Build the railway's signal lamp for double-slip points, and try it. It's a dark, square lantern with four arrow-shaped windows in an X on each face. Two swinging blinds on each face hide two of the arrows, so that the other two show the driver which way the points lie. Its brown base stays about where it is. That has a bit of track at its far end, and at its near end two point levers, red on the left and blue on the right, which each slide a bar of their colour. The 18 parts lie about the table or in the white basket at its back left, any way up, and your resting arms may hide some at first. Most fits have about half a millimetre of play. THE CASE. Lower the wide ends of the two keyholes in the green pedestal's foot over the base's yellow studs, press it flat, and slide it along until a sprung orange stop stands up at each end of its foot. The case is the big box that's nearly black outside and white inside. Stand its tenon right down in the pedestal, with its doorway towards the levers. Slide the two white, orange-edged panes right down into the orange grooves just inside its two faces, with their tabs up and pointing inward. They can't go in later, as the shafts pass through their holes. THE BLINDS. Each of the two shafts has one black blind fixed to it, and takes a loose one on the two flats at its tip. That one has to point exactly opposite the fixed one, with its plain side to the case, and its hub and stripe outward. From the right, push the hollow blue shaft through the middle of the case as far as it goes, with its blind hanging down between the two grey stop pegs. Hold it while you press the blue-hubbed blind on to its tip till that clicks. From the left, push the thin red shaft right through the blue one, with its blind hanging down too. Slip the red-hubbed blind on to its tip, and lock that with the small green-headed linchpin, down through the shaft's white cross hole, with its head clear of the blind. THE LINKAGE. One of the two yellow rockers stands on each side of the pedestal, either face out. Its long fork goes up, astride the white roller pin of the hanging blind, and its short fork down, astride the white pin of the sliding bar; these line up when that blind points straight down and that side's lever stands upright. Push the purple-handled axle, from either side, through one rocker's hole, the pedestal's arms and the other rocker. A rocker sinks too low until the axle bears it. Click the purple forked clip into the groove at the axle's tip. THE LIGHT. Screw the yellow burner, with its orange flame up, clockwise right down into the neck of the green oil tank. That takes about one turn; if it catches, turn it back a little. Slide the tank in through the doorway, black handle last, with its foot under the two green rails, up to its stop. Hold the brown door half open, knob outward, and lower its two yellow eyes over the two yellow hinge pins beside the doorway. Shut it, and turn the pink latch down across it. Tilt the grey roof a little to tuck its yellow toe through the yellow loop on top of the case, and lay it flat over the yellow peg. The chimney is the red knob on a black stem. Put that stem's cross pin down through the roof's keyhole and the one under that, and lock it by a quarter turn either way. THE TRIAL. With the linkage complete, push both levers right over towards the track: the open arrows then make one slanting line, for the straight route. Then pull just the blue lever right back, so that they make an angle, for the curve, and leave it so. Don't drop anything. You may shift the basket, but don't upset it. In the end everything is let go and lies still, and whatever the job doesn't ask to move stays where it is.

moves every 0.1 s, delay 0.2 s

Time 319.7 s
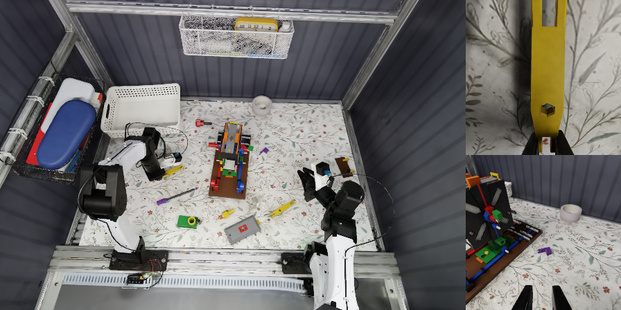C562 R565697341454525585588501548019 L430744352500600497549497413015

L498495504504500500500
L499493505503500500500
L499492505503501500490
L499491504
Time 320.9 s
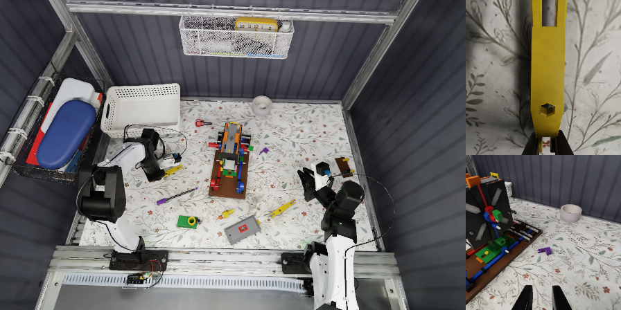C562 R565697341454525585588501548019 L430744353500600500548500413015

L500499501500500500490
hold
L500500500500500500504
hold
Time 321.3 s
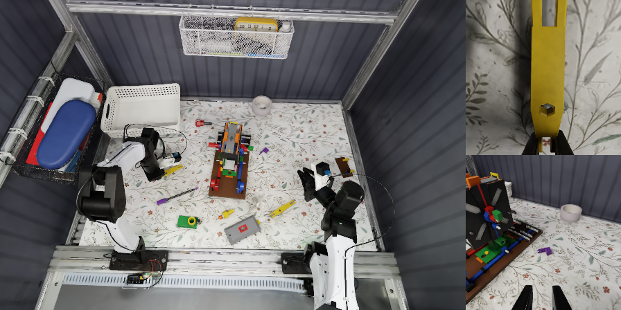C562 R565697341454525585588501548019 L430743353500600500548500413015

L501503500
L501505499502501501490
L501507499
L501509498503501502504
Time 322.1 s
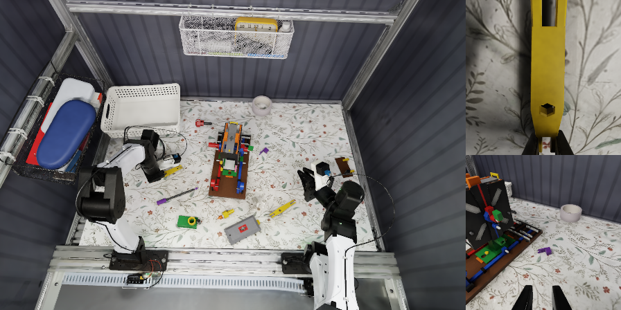C562 R565697341454525585588501548019 L429745353498600502548503413015

L502504500501500500504
L503504499
L503504498
L503504498501501500490
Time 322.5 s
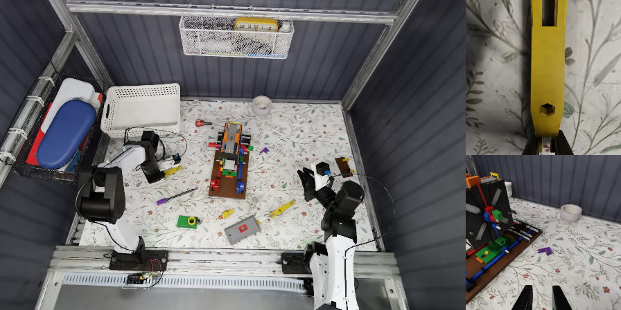C562 R565697341454525585588501548019 L428746353498600503548504413015

L503504498
L503503498500500500504
L502502498
L502502498
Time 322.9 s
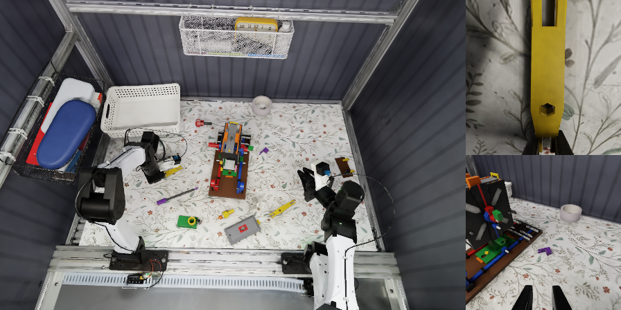C562 R565697341454525585588501548019 L429746353497600504548505412015

L501502498499500500490
L501502498
L501502498499500500504
L500500500
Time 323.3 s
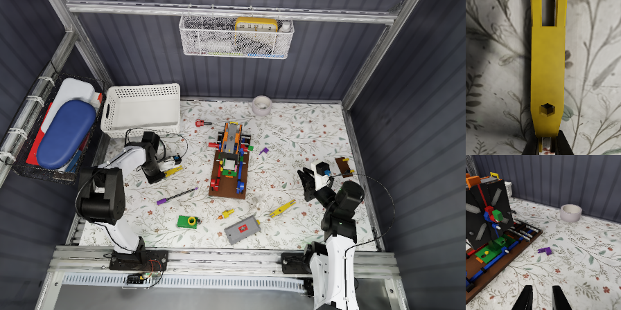C562 R565697341454525585588501548019 L429746353497600505548505412015

hold
L500500500500500500490
hold
L500500501500500500520
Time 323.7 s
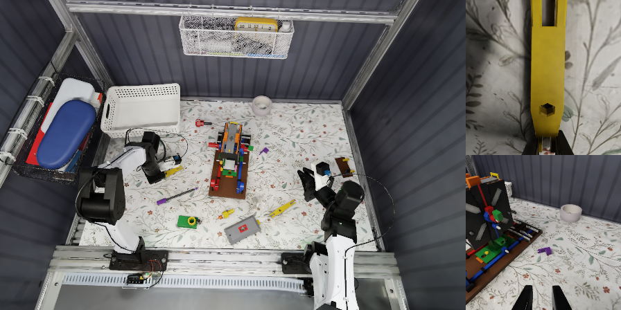C562 R565697341454525585588501548019 L429746353497600505548505413015

L500500500500500500520
L500500499500500500516
L500501497
L500501496
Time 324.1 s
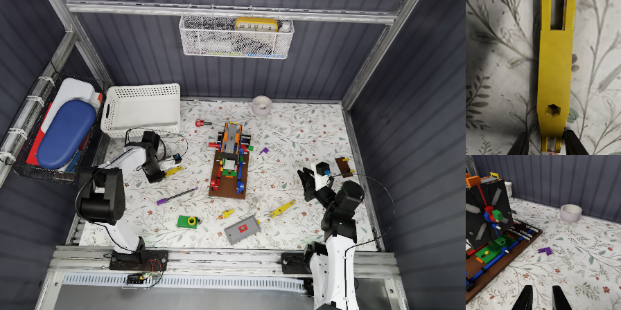C562 R565697341454525585588501548019 L429746354497600507548507413034

L500501496
L501501496
L500501497
L500501497
L500501497
L500501497
L501501497
L500501497
L500501497
L500501497
L501488497
L502476497
L513462507496500502500
L524449524497500505500
L528455532498499507500
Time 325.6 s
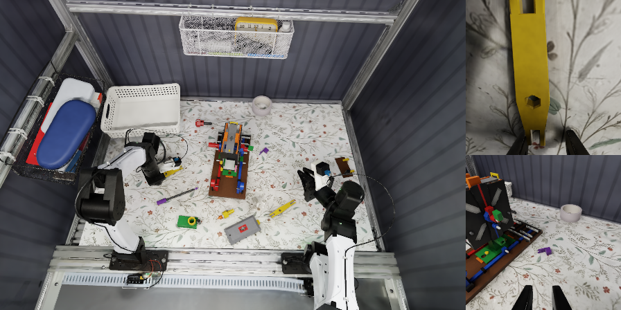C562 R565697341454525585588501548019 L430743349497600498548500412034

L521474523495497508500
L510491508492496509500
L505494507494496508500
L503491511498496507500
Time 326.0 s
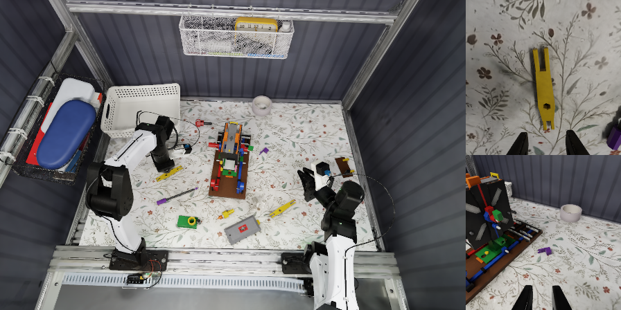C562 R565697341454525585588501548019 L441732357493600495546499411034

L502491513501497506500
L501496514502498505500
L501500514502498505500
L502503516503499504500
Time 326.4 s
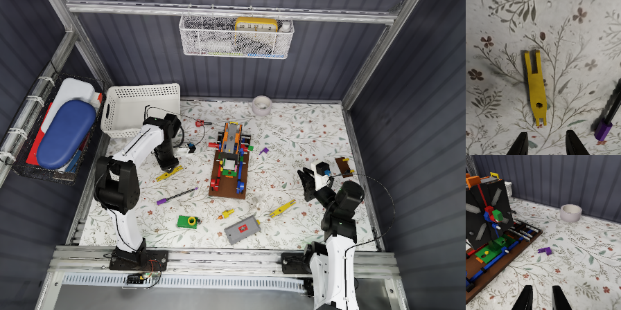C562 R565697341454525585588501548019 L442731357489599489547496412034

L503503517504499504500
L503503518504499504500
L501501518505499504500
L500499517505499503500
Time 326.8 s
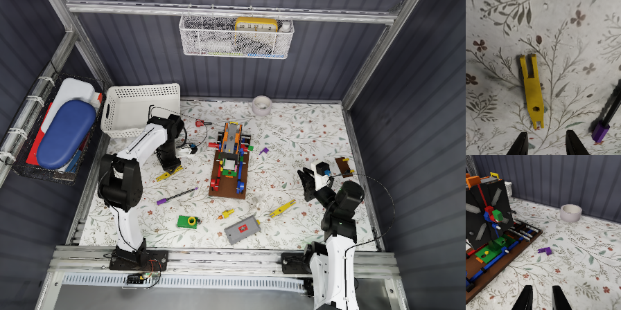C562 R565697341454525585588501548019 L444733357488598487548495412034

L498498515505499503500
L498497516505499503500
L498498516506499503500
L498498516506500502500
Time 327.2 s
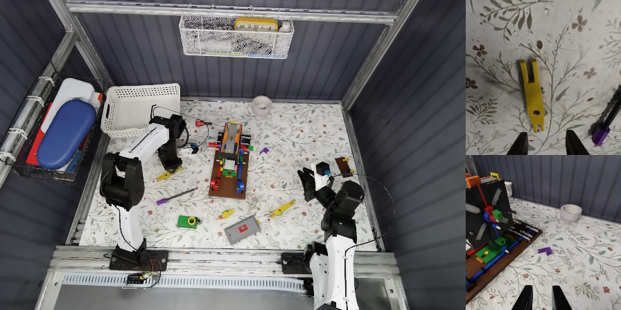C562 R565697341454525585588501548019 L444733358487598487548495412034

L498499513505500502500
L499499510504500501500
L500500508
L500500504
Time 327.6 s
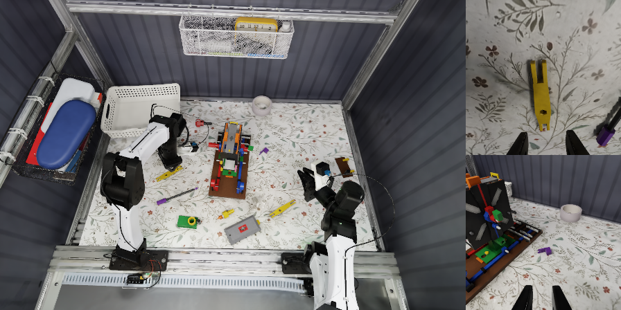C562 R565697341454525585588501548019 L444732360486598490548498412034

hold
hold
hold
hold
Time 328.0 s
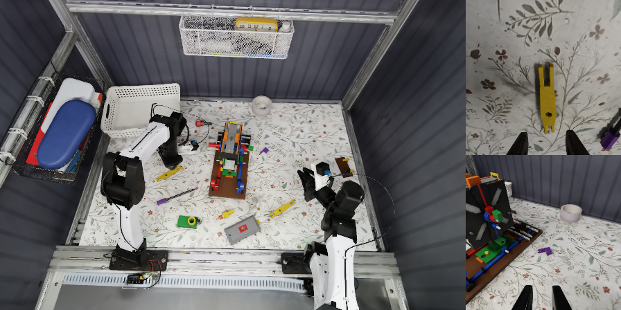C562 R565697341454525585588501548019 L444732362486599492548500412034

L498511498499496500500
L496520496499493500500
L495522495499493500500
L495524493498495501500
L496521496
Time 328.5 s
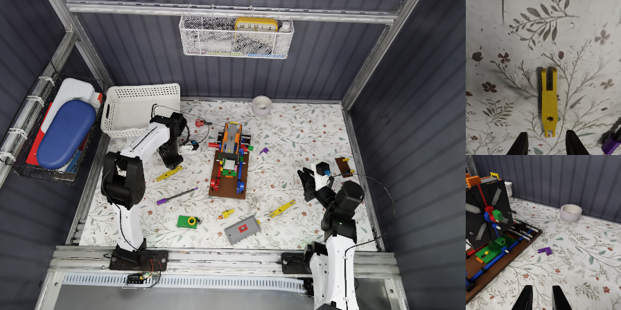C562 R565697341454525585588501548019 L444736361485599492551500414034

L495520497
L495515496
L495513496
L495512496
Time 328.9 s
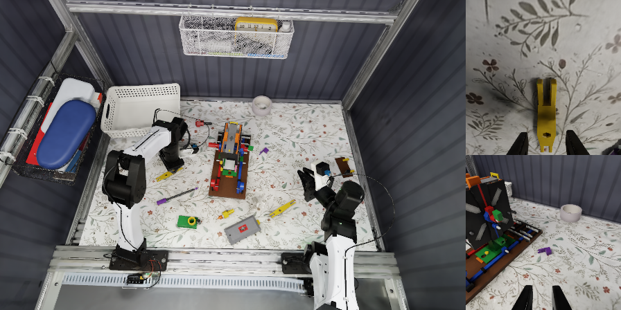C562 R565697341454525585588501548019 L444741361485599491553500415034

L494514495
L493515494
L493515494
L494513495
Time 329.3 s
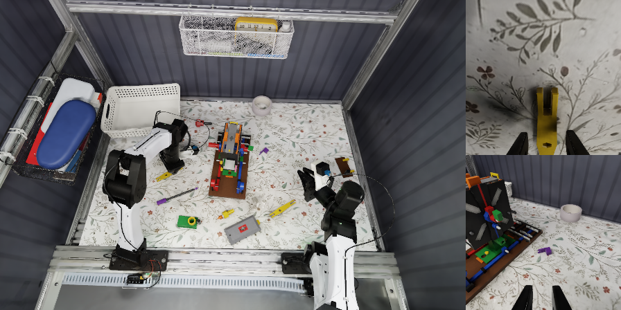C562 R565697341454525585588501548019 L444743361486599492553501415034

L495509495
L495507495
L495505494
L494505494
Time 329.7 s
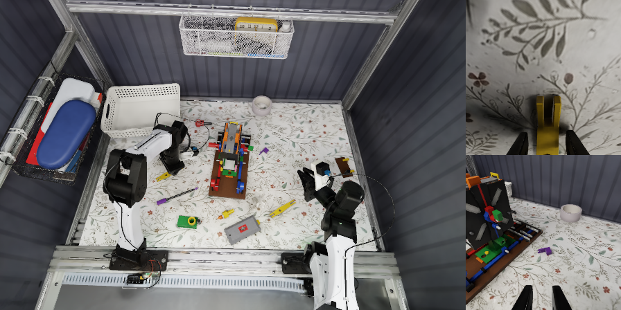C562 R565697341454525585588501548019 L444745361486599492553501415034

L494505493
L495504494
L497502496
L499502497
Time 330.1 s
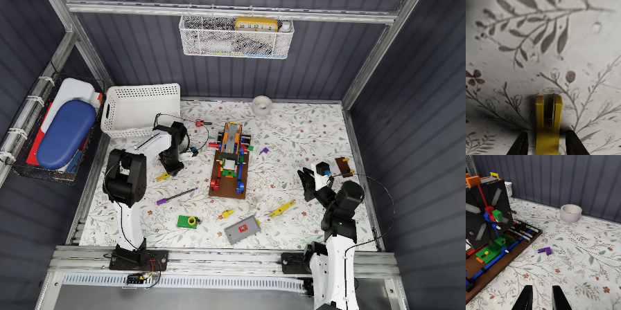C562 R565697341454525585588501548019 L443746360486599491554500416034

L499501498
L499501498499501500488
L499501498499501500488
L499501498500500500488
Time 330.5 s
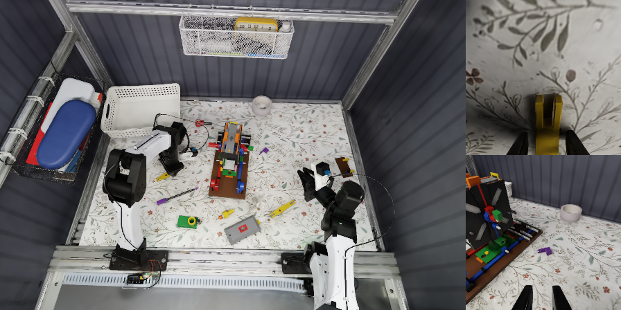C562 R565697341454525585588501548019 L443746360486599491554500416030

L499501499500500500495
hold
hold
hold
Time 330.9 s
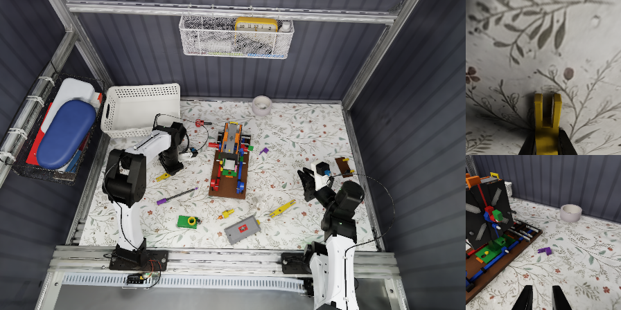C562 R565697341454525585588501548019 L443746360486599491554500416020

hold
L499501499500500500493
L499501499500500500493
L499501499500500500493
hold
L499501499500500500504
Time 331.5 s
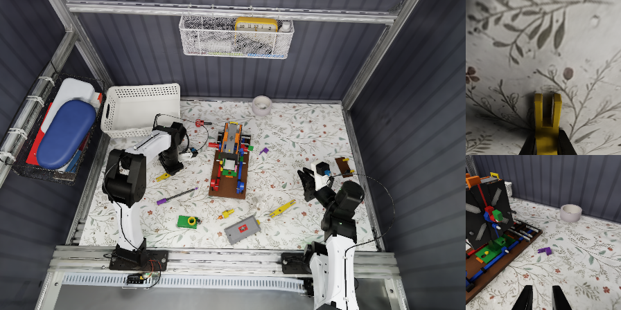C562 R565697341454525585588501548019 L443746360486599491554500416019

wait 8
L502489500
L505476500500501499500
L510472502502503492500
L514469506505505484500
L519468510508507478500
L523467511509508474500
L527470511510510472500
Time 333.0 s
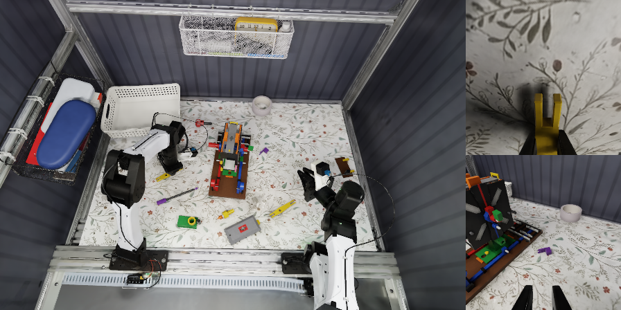C562 R565697341454525585588501548019 L443742359493599490551495414019

L531474510510511471500
L532475510511511470500
L533473511512511469500
L533471513512511469500
